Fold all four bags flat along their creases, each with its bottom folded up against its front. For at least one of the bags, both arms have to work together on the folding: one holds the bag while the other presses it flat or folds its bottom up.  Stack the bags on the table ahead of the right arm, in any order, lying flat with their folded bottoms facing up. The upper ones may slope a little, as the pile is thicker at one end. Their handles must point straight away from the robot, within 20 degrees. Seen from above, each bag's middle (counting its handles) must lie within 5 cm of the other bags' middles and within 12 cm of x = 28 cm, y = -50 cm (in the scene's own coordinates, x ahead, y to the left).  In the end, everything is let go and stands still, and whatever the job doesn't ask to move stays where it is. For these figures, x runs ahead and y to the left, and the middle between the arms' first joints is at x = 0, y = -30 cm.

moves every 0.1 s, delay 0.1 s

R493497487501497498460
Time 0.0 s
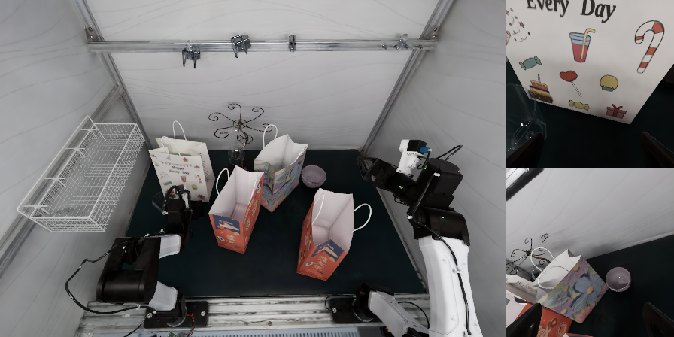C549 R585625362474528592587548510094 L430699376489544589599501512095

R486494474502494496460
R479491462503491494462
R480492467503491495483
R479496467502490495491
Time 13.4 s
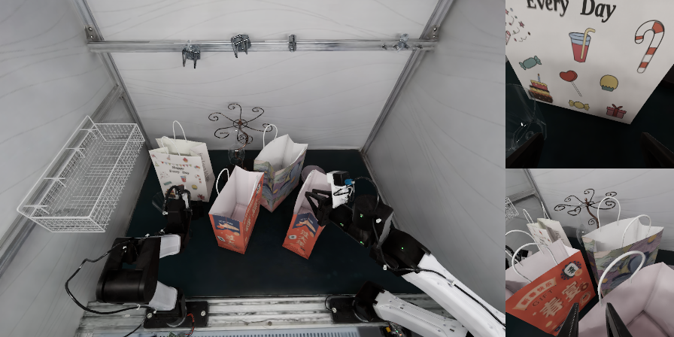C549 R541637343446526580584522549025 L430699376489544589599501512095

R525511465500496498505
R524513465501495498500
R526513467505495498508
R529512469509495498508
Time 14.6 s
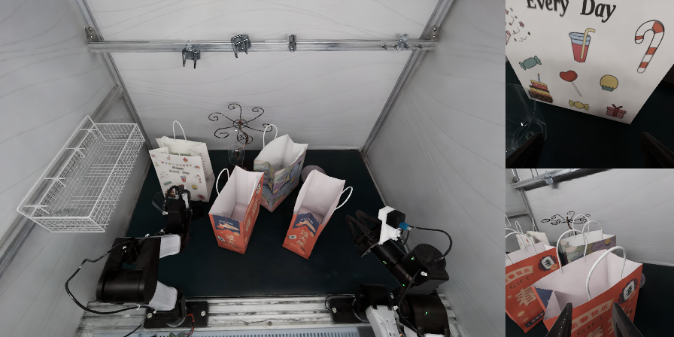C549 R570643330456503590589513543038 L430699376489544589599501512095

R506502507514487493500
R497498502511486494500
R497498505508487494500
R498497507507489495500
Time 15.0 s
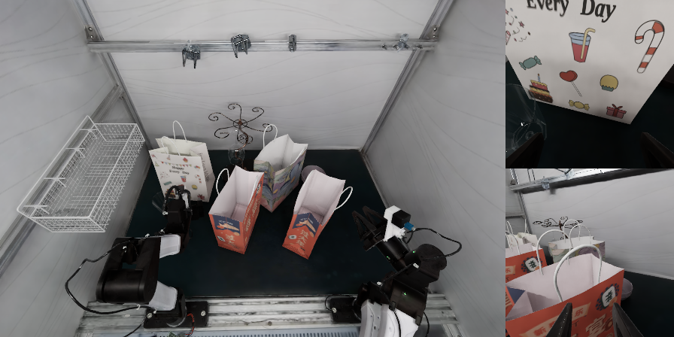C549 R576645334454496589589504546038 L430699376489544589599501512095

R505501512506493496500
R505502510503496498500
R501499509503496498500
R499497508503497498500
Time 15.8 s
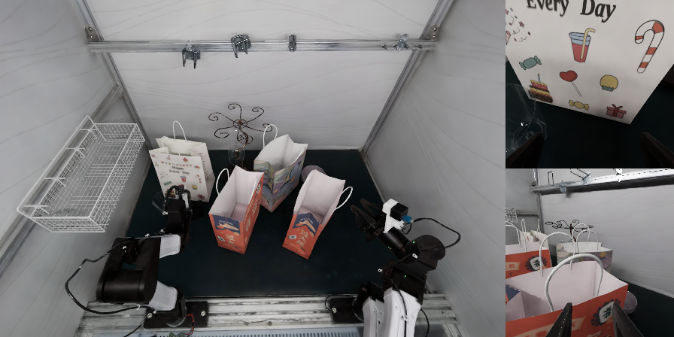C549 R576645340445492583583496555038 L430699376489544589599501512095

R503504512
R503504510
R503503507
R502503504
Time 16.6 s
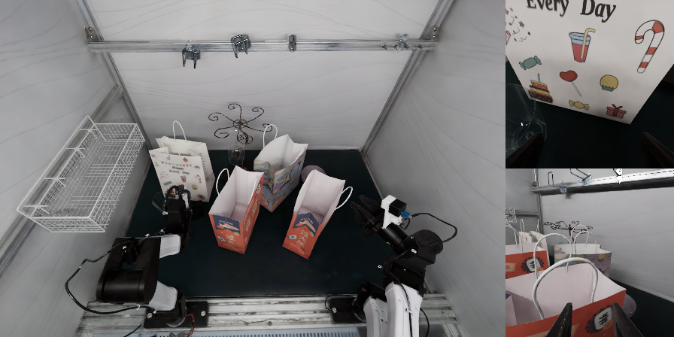C549 R576644343444491582583494556038 L430699376489544589599501512095

R502505503
R502505503
R502505502
R502505503
R502505503
R502505503
R502505503
R502505503
R502505502
R502505502
R501505502
R501505502
R501505502
R501505502
R501505502
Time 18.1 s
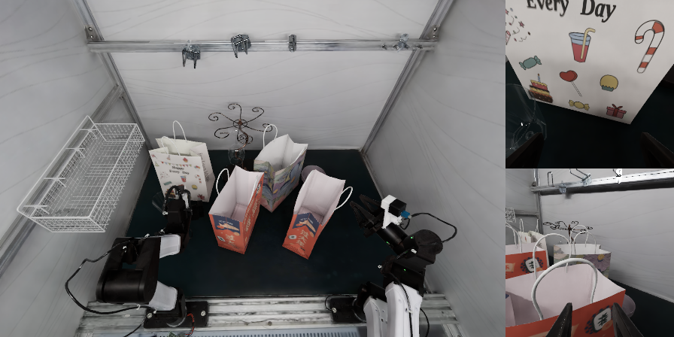C549 R576644343444491583583494555038 L430699376489544589599501512095

R501505502
R501504501
R501503501
R501502501
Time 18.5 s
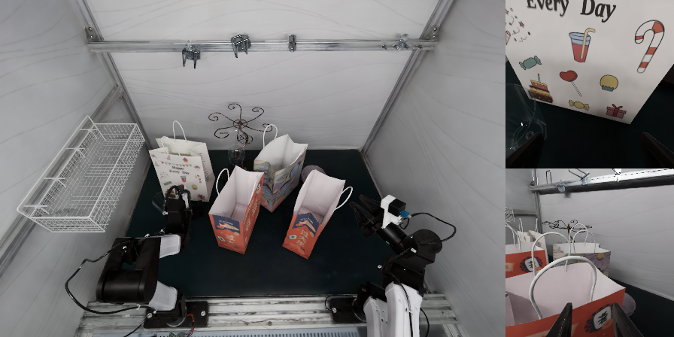C549 R577645343445491583583495555038 L430699376489544589599501512095

R501502501
hold
hold
hold
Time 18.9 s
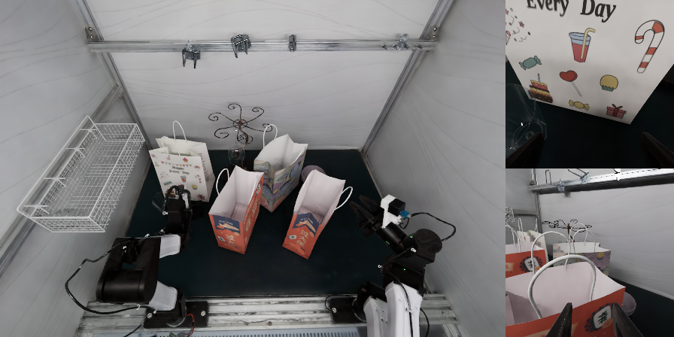C549 R577645344445492583583496555038 L430699376489544589599501512095

hold
R499496505505497500500
R498490509510494501500
R495486512513492502500
R492479510516491501500
R487475506517492501500
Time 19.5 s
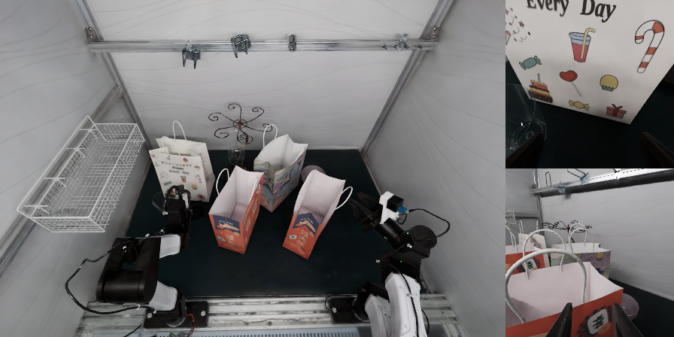C549 R577648349442488580581498559038 L430699376489544589599501512095

R486476504516493501500
R487482504512494502494
R490485504510495503494
R491488505508496503494
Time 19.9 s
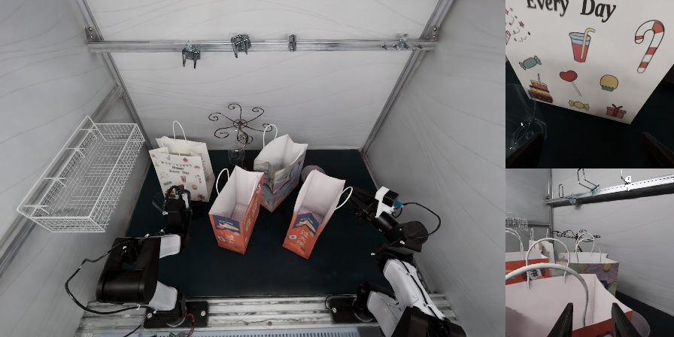C549 R574646353435481574576495565034 L430699376489544589599501512095

R492490505506496503500
R493491504504497503500
R494491505504497503500
R496490503503498502500
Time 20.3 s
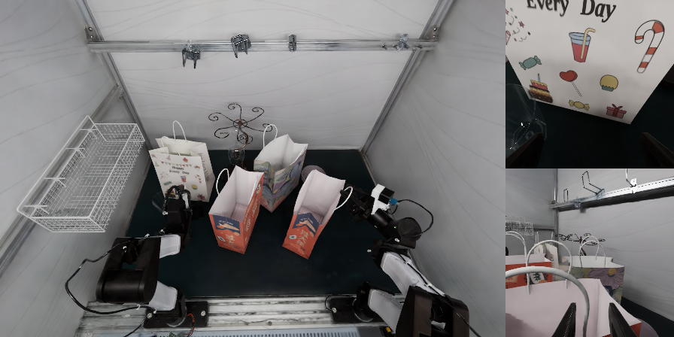C549 R571646355433478571573495568031 L430699376489544589599501512095

R498490501503499502500
R499487499504500501470
R499488499504500501470
R499489499503500501488
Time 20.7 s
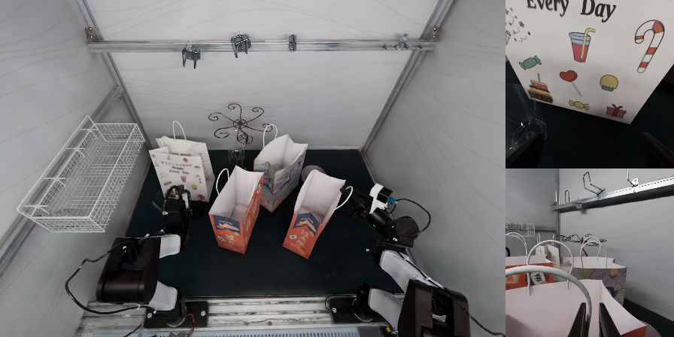C549 R570647356432476570572497569008 L430699376489544589599501512095

R500490499504501499500
R500490499505501498500
R500490499505501498500
R500481500505501498498
R500472500505501498498
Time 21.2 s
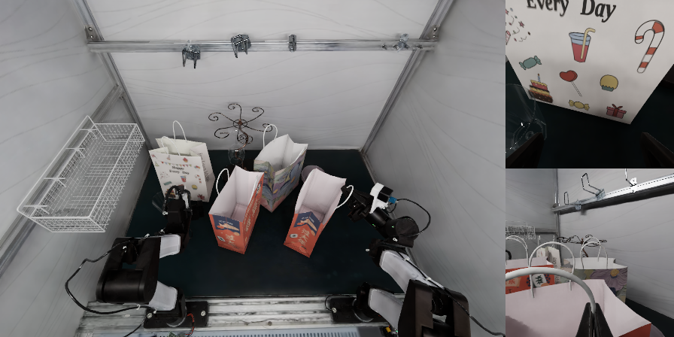C549 R570646356432476570572499570003 L430699376489544589599501512095

R500463500505501498498
R500460500504500499498
R500472501
R500484502
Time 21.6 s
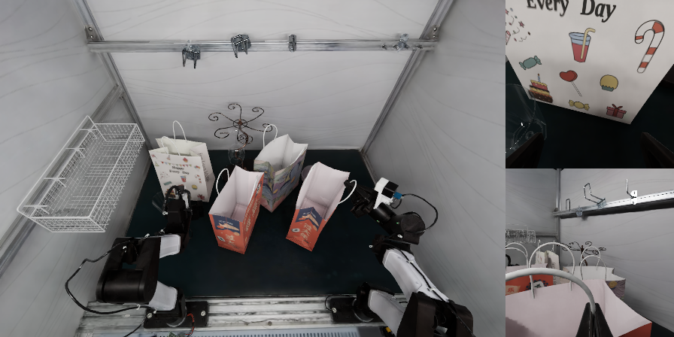C549 R570638356432474569572495569003 L430699376489544589599501512095

R500492502
R500491500
R500489499
R500489499503500499498
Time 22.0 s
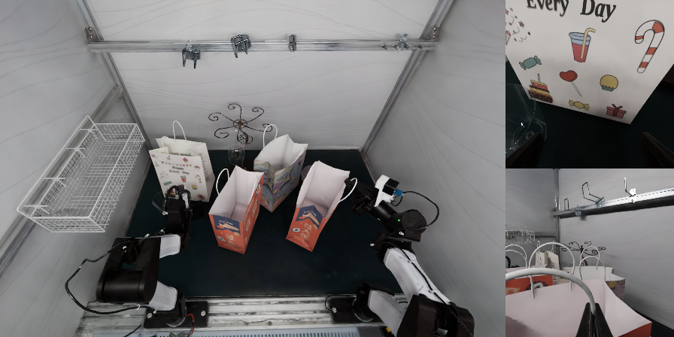C549 R570638356432476570572497569003 L430699376489544589599501512095

R499488499503500499498
R499488499503500499498
R499488498503500499498
R499487498504500499498
R499486498504500499498
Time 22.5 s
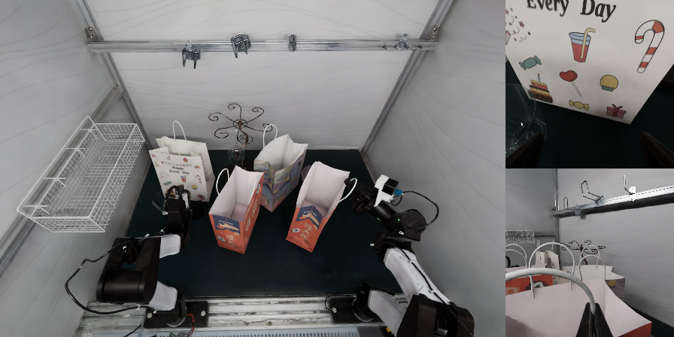C549 R571638357432476570572498569003 L430699376489544589599501512095

R499486498504500499498
R499486498504500499498
R499486498504500499498
R499486497505500499498
R499486497505500499498
R499487497504500499498
R499488497504500499498
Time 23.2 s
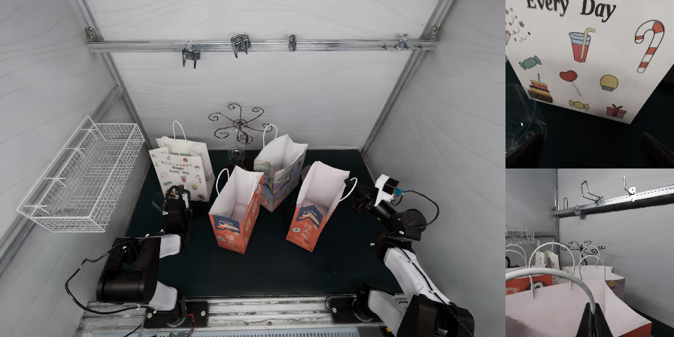C549 R571638357432476570572498569003 L430699376489544589599501512095

R499488498504500499498
R499489498503500499498
R499490498503500500498
R500491498503500500498
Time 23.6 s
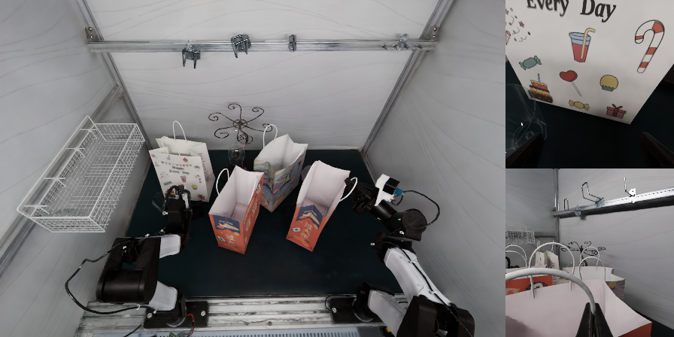C549 R570637357432476570572497569003 L430699376489544589599501512095

R500491498503500500498
R499491498503500499498
R499491498503500499498
R501491504499504498498
R502491509495507497498
R504491514491511495498
R506495518487513494498
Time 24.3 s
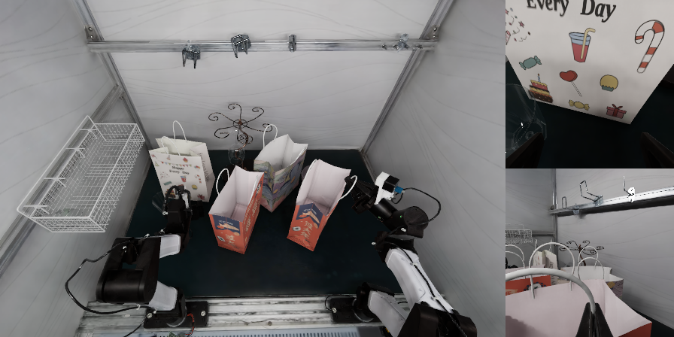C549 R570635357434478572574497567003 L430699376489544589599501512095

R509502520482516493498
R511507521479517492498
R512511518477518491498
R513513515476518489498
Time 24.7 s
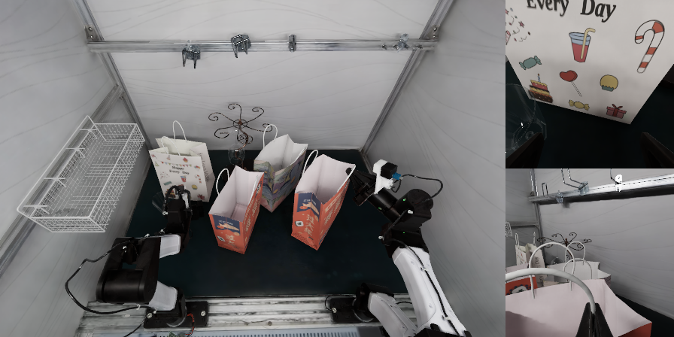C549 R571631362443492582582499557003 L430699376489544589599501512095

R513516511475518488498
R514519510474517488498
R514524508474517487498
R514526506474516487498
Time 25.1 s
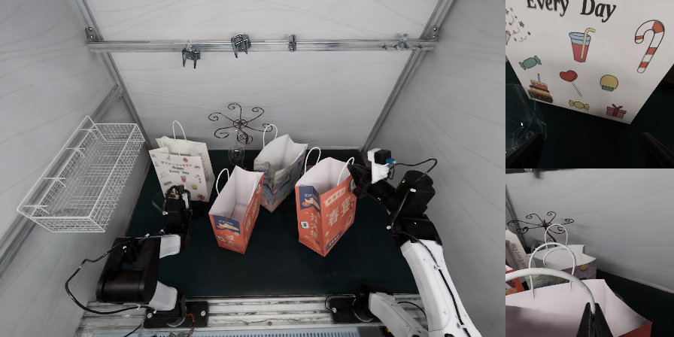C549 R574632366457516589590500544003 L430699376489544589599501512095

R513527505474515487498
R514526504475515487498
R512527505476515487498
R511530504477515488498
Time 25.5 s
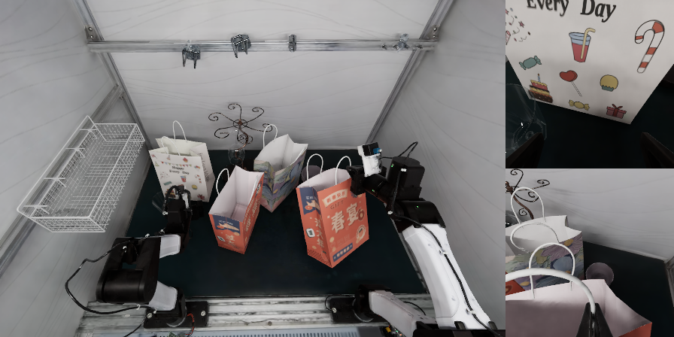C549 R576639369472544586595498531003 L430699376489544589599501512095

R510532505477515488498
R510532506478516488498
R508533507478516489498
R507534506479517489498
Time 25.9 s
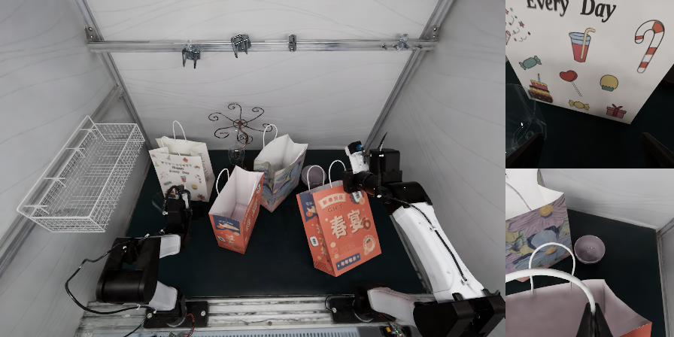C549 R577650372490566574597491522003 L430699376489544589599501512095

R505536506480517489498
R504538505480517489498
R504536505482517489498
R504531504484516490498
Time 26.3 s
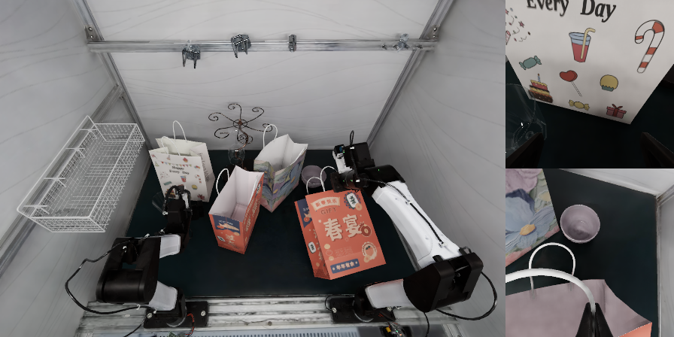C549 R576663374508582557598482512003 L430699376489544589599501512095

R504524502488514492498
R504513500493510495498
R503509500495509496498
R502508501495508496498
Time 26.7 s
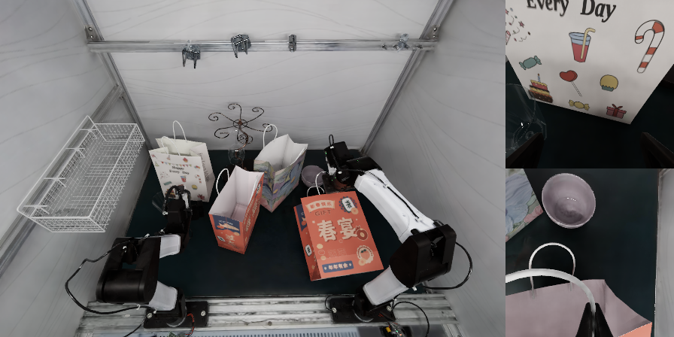C549 R576672376520587544597475506003 L430699376489544589599501512095

R500509503495507496498
R500511502494506497498
R500509500495505497498
R500507501496505497498
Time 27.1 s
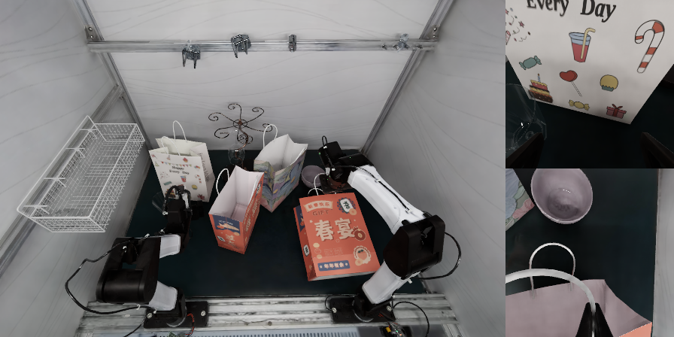C549 R576676376526589538596471502003 L430699376489544589599501512095

R500507501496505497498
R500508501496505497498
R501505500497504498498
R501502499498503498498
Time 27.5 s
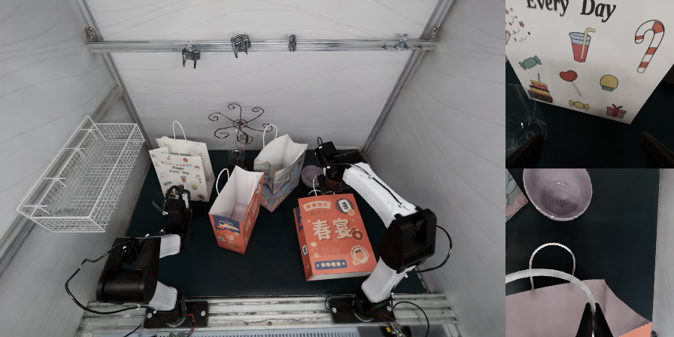C549 R576678377529590533595469500003 L430699376489544589599501512095

hold
hold
hold
hold
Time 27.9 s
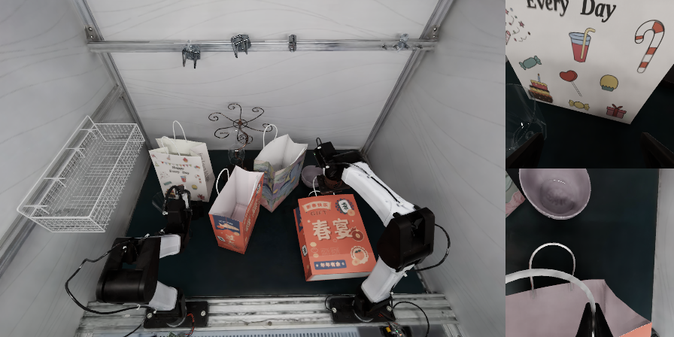C549 R576678377530590533595468500003 L430699376489544589599501512095

hold
hold
hold
hold
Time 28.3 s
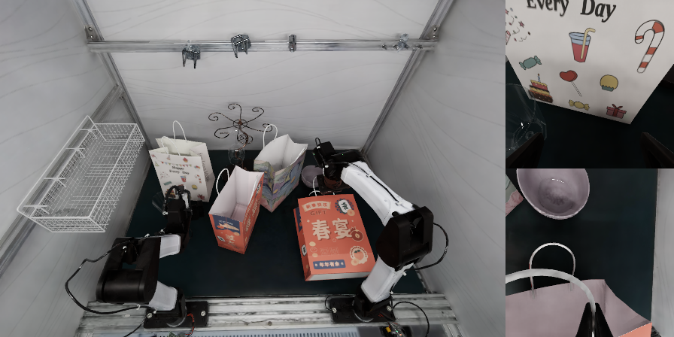C549 R576678377531590532595468499003 L430699376489544589599501512095

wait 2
R499515501499500501498
R499529502498500500498
R499542503497500500498
R499549503496500500498
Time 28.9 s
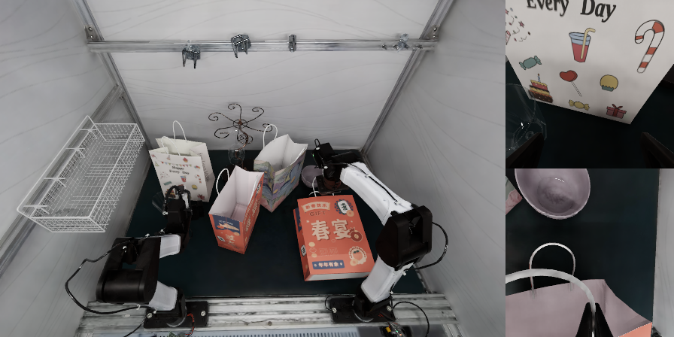C549 R576682377532590531594467499003 L430699376489544589599501512095

R499548504
R499544504
R499542504
R498542506502500502498
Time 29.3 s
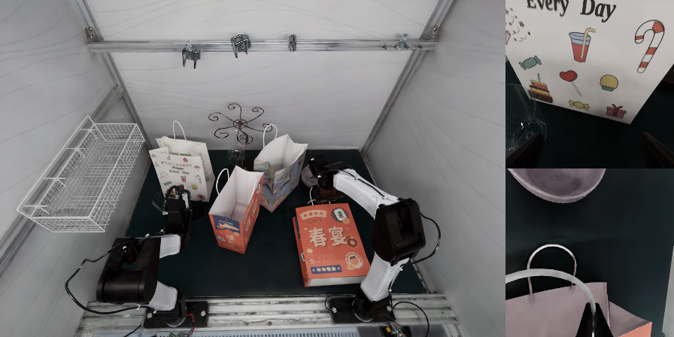C549 R576696376533591526594466500003 L430699376489544589599501512095

R498541507502500503498
R498540506502500502498
R499530504502500502498
R499527503
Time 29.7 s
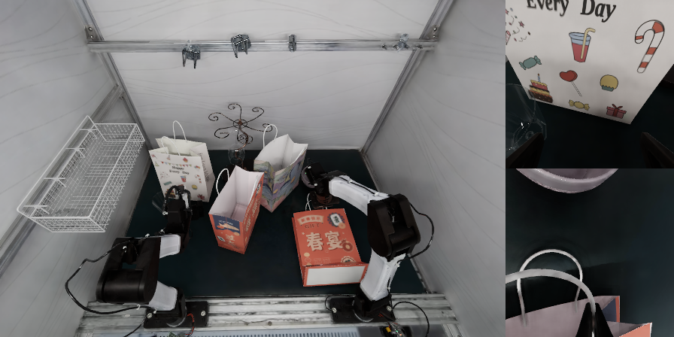C549 R576707377533591527594466500003 L430699376489544589599501512095

R499524502
R500524501
R500520501
R500518501
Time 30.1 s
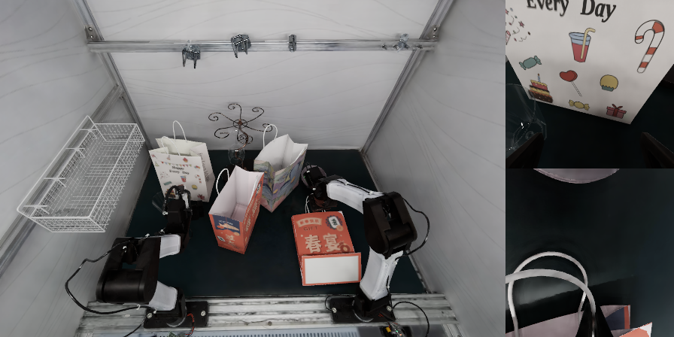C549 R576712377533591527594466500003 L430699376489544589599501512095

R500517500
R500518500
R500518500
R500518500
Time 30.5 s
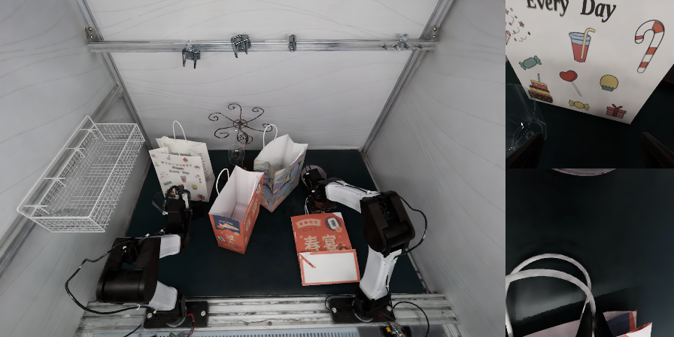C549 R576715378532590528594466500003 L430699376489544589599501512095

R501517499
R501514499
R501512498
R501511498
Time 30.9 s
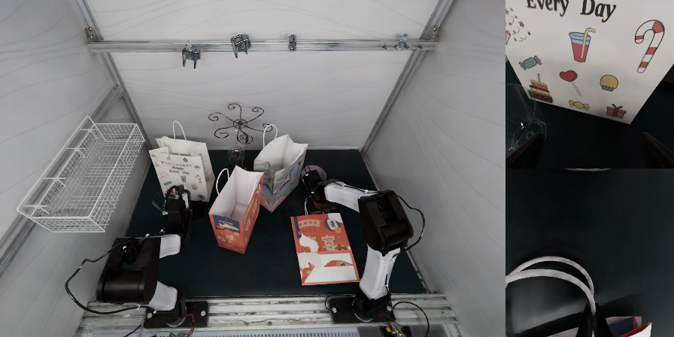C549 R576717378532590528594466500003 L430699376489544589599501512095

R501511498
R501511498
R501511498
R501511498
R501511498
R501503499
R500494500
R500493500500500502514
R499492500500500502508
R499492500500500502505
R499491500
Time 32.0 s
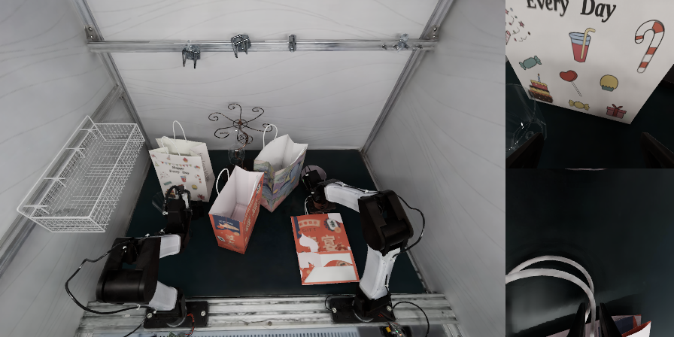C549 R576717378532590528594466500012 L430699376489544589599501512095

R496480499
R494470498
R490459496502498504500
R487451492504496506500
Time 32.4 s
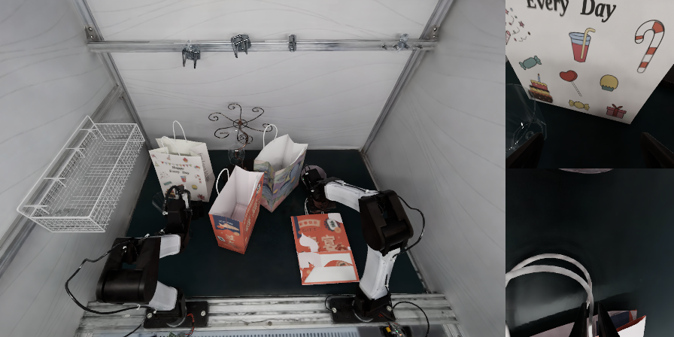C549 R575715378533591527594466500011 L430699376489544589599501512095

R482452490507492510500
R477458490509488514500
R473467490510484516528
R470477488510482517528
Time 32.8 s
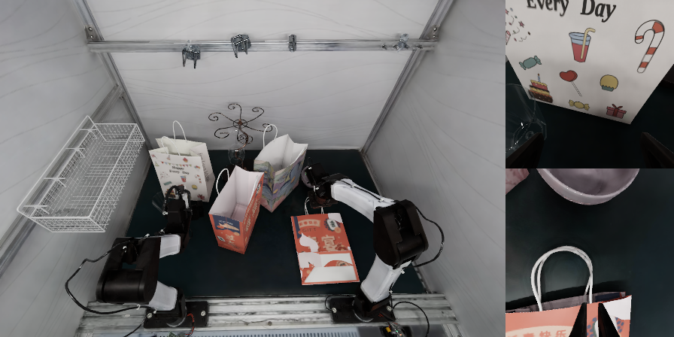C549 R571702376523590536596474503017 L430699376489544589599501512095

R466479491511480518515
R464477495513479520500
R463474497515478521500
R462473497516478521500
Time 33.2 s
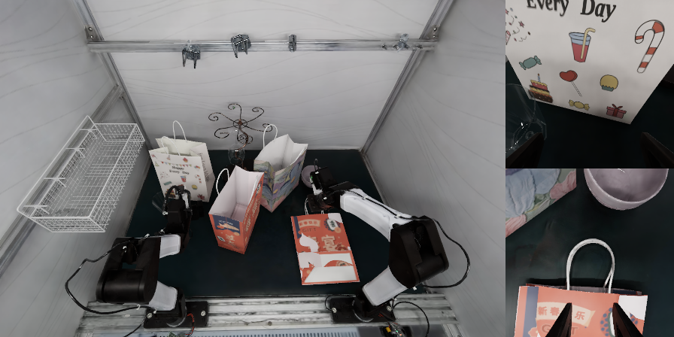C549 R564698372503589545598488517038 L430699376489544589599501512095

R462472497517478520500
R462471497517478520500
R461469496518478521500
R461467495518477521500
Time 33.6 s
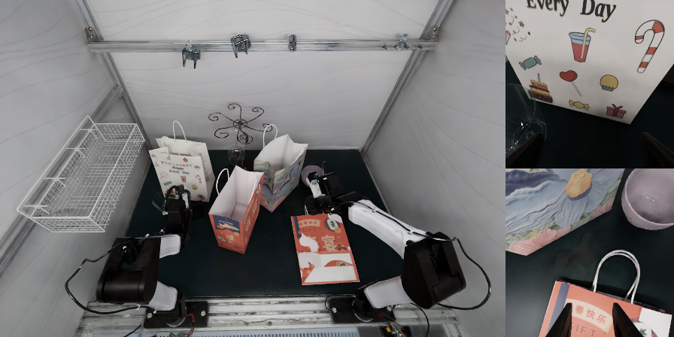C549 R555693370480582554595502532038 L430699376489544589599501512095

R461466494519477521500
R461464494520477521500
R462463492520477521500
R463461491520477521500
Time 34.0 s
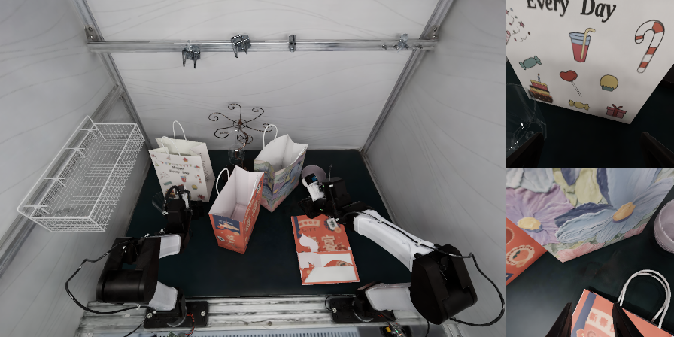C549 R546689368457569558586513549038 L430699376489544589599501512095

R464458490521476521500
R465457488521476521500
R467456486521476520500
R468455484522476520500
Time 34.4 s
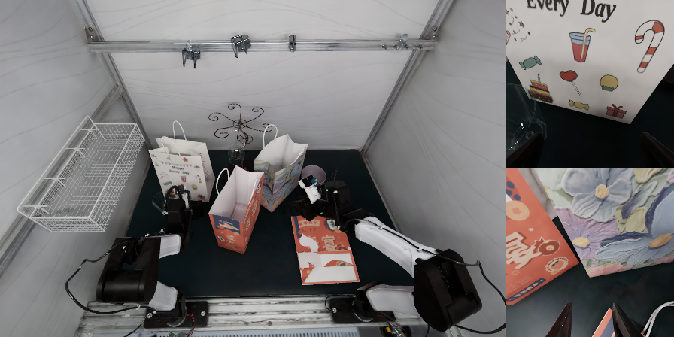C549 R537683365435553555573520566038 L430699376489544589599501512095

R470453482522476520500
R472453480522476520500
R473452478522476520500
R474454476521476520500
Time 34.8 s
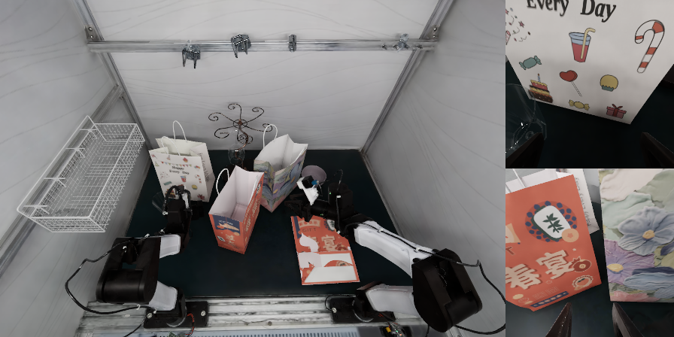C549 R530675362418533548555520581038 L430699376489544589599501512095

R475457473520475519500
R475459471519475518500
R477459469520475518500
R479458467520475517500
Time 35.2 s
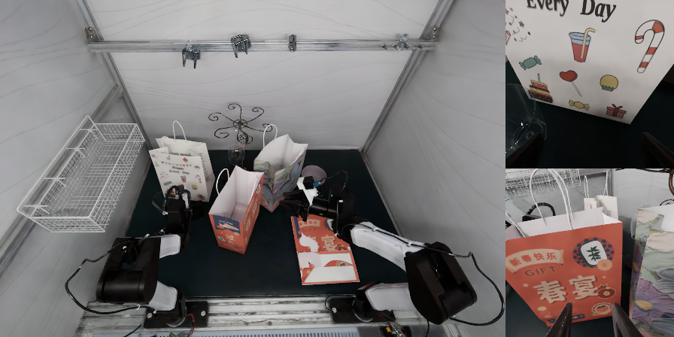C549 R522665358407512534535515592038 L430699376489544589599501512095

R480459466519476516500
R480459466519476515500
R482465471516481512500
R486470479514486509500
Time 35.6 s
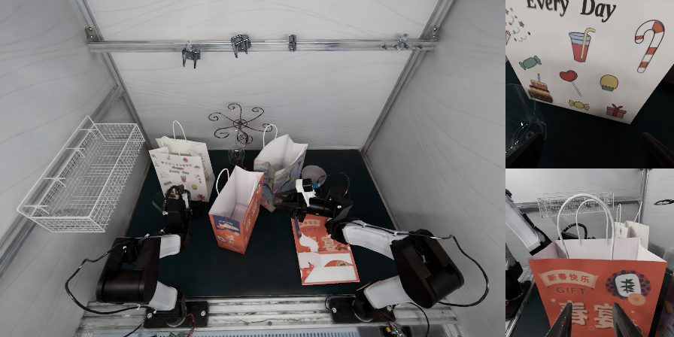C549 R515658351401495514514507599038 L430699376489544589599501512095

R490473484512491507500
R492477488510493505500
R492482490508495504500
R492485492506495503500
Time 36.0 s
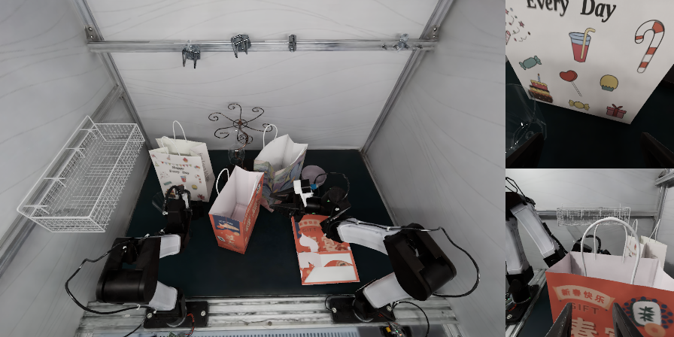C549 R511653347401488505505500600038 L430699376489544589599501512095

R492487492506495503500
R494488494505496502500
R497489494505497502500
R499490495504498502500
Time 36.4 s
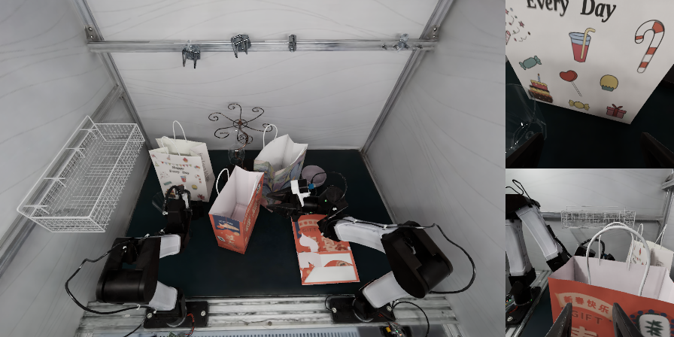C549 R509652346401487502502498600038 L430699376489544589599501512095

R500491495504498502500
R500491495504498502500
R500492496504498501500
R500492496504498501500
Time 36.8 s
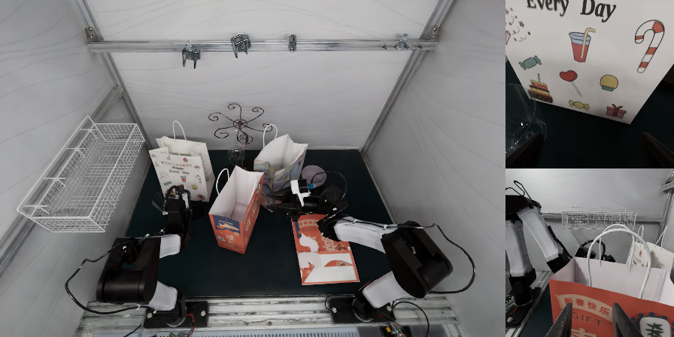C549 R509651346401487502502498600038 L430699376489544589599501512095

R500493496503498501500
R500493496503498501500
R500493496503498501500
R500493496503498501500
R500493496503498501500
R500493496503498501500
R500494496503499501500
R500495497
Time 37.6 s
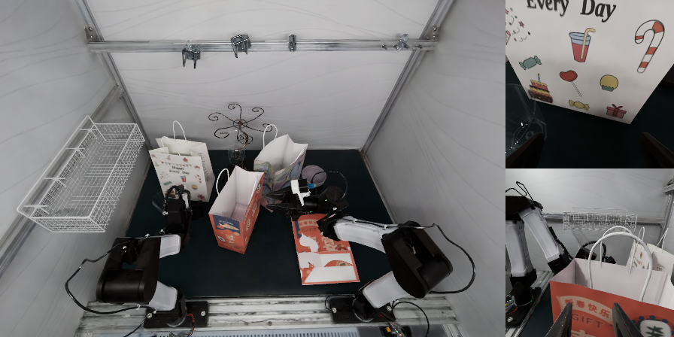C549 R509650346401486501501496600038 L430699376489544589599501512095

R501496497
R501496498
R501496498
R501496498
R501496498
R501496498
R501496498
R501497498
R501497498
R501497498
R501497498
R501498498
R487496500500502500500
R473496502499504499500
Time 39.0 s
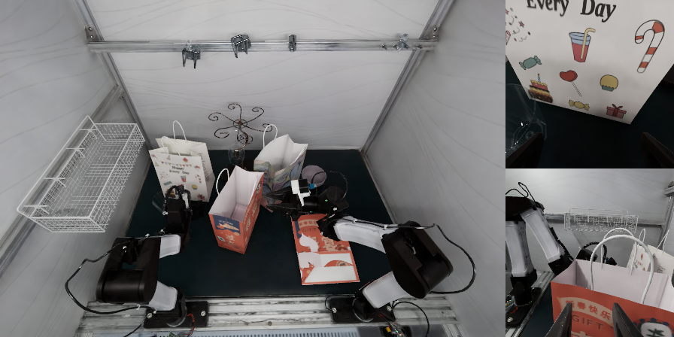C549 R508650345401486500501496600038 L430699376489544589599501512095

R464494503499504499494
R464497508498505498494
R471503511497505498492
R475508511496504497495
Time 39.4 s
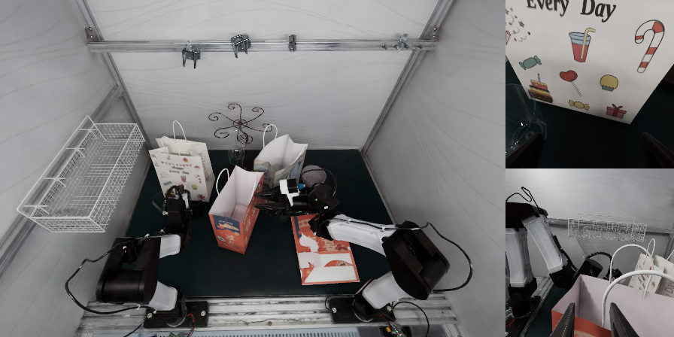C549 R498644342401484498499492600032 L430699376489544589599501512095

R485511510497504497500
R492510509497504498500
R497510509498504498472
R497510508498503498472
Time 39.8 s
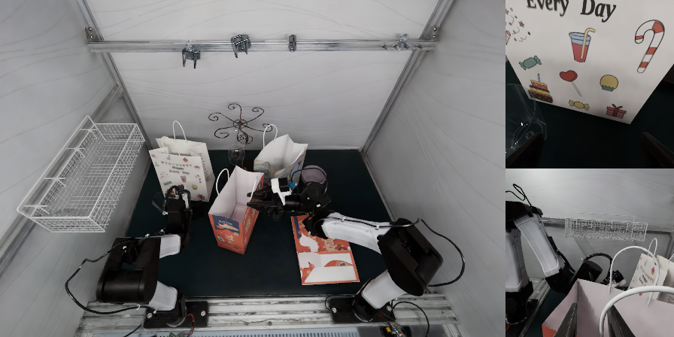C549 R494644343401485499500494600019 L430699376489544589599501512095

R497510507498502498490
R497510507498502498500
R497510507498502498500
R497510507498502498500
R495499506498502498496
